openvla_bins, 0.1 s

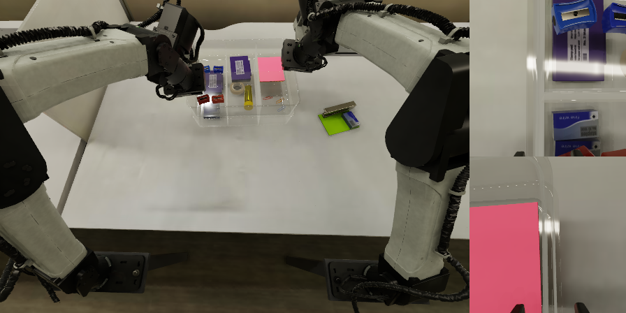R 163 -265 605, -11 -7 99, 99 4 11, 32. L -115 -191 580, 11 -6 99, 99 -8 -11, 29. Camera 544, -1 -40 -91

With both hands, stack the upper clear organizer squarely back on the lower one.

128 128 128 128 128 128 87 128 128 128 128 128 129 82
